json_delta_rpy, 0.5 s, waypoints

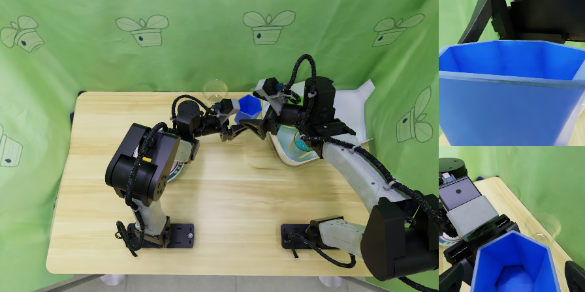R 335 -31 195, 36 86 -36, 91 -42 -9, 94. L 336 -27 133, 25 -96 -8, -97 -25 1, 54. Camera 21 44 830, 31 1 -95, 1 -100 -1

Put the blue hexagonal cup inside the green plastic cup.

{"right": {"position": {"x": 3.7, "y": 0.3, "z": 1.9}, "rotation": {"roll": -0.2, "pitch": -0.9, "yaw": -0.5}}, "left": {"position": {"x": -0.1, "y": 0.0, "z": -0.4}, "rotation": {"roll": 0.1, "pitch": 0.2, "yaw": 0.0}, "grip": 0.14}}
